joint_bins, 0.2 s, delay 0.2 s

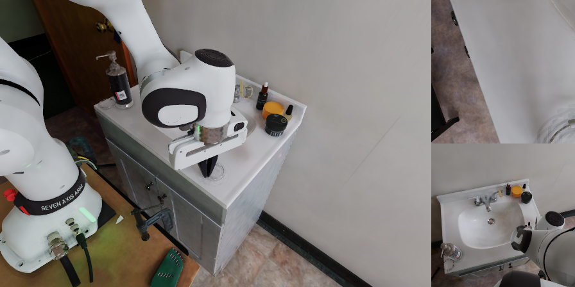R joints -27 -7 -12 -165 -3 160 -59, 269 -217 22, -1 0 -100, 93 -38 -1, 3. Camera -39 -440 534, 58 38 -72, 59 -80 6

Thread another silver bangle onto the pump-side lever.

128 128 128 128 128 128 128 0
